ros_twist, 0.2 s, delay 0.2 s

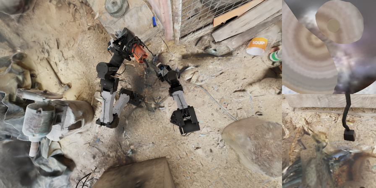R 282 90 99, 36 80 -48, 89 -45 -8, 64. L 314 222 486, 97 -22 12, -2 43 90, 54. Camera 167 -50 1118, -11 18 -98, 39 -90 -21

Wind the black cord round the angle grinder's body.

right_twist: {linear: {x: -0.003, y: -0.002, z: -0.010}, angular: {x: -0.03, y: 0.01, z: 0.01}}
right_gripper: {position: 0.065}
left_twist: {linear: {x: 0.000, y: 0.000, z: 0.000}, angular: {x: 0.00, y: 0.00, z: 0.00}}
left_gripper: {position: 0.014}
